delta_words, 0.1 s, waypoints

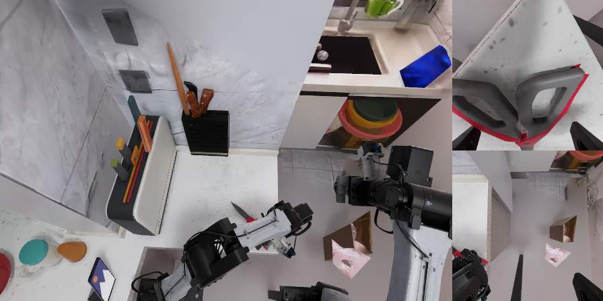R 339 603 229, 4 89 46, 100 -1 -6, 95. L 115 885 182, -22 96 17, -73 -5 -69, 92. Camera 901, 0 87 49, 100 0 0

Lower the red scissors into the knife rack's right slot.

L right 15 near 8 tipaway 3 ccw 2 tipleft 1 open 2
